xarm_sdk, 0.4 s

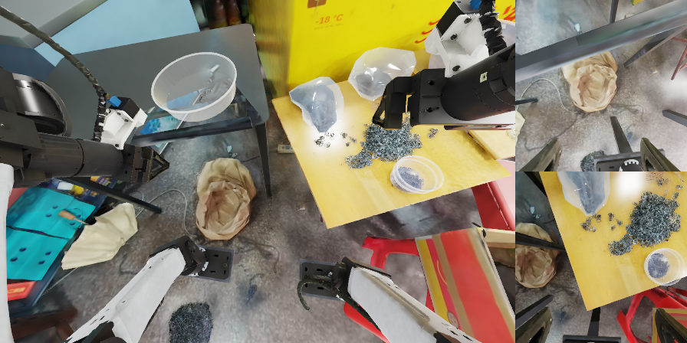R 271 -236 314, 47 2 -88, 2 -100 -1, 93. L 197 263 247, 44 -5 -90, -12 -99 -1, 70. Camera 44 -36 548, 43 15 -89, 12 -99 -11
right.set_servo_cartesian([270.8, -236.2, 313.8, -179.2, -28.0, 1.0])
right.set_gripper_position(850)
left.set_servo_cartesian([197.2, 262.6, 246.7, -179.5, -26.4, -7.1])
left.set_gripper_position(641)

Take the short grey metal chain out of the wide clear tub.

left.set_servo_cartesian([268.0, 237.0, 266.4, -180.4, -26.6, -10.4])
left.set_gripper_position(544)
